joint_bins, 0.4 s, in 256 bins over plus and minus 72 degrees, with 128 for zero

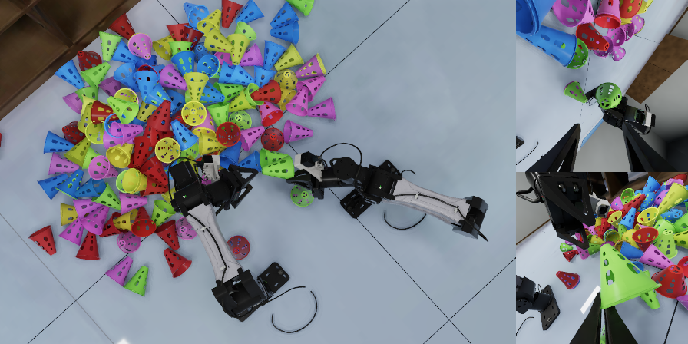R joints 27 25 17 -14 -21 17, 188 -59 156, 60 72 -36, 59 -70 -41, 5. L joints -13 101 85 -81 56 -18, 260 26 194, -26 -79 -56, 27 -62 74, 58. Camera 206 40 1499, 4 -3 -100, -67 -74 0

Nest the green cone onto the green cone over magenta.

128 128 128 128 128 128 1 128 128 128 128 128 128 162
